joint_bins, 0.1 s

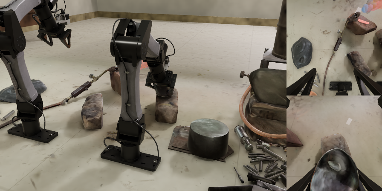R joints 4 87 57 -21 4 -1, 398 -194 116, 62 -3 -78, 3 -100 6, 82. L joints 12 76 97 -83 6 12, 276 258 298, 47 0 -88, -1 -100 -1, 92. Camera -675 -532 549, 85 35 -39, 38 -93 0

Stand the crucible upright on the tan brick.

128 128 128 128 128 128 214 128 128 128 128 128 128 255
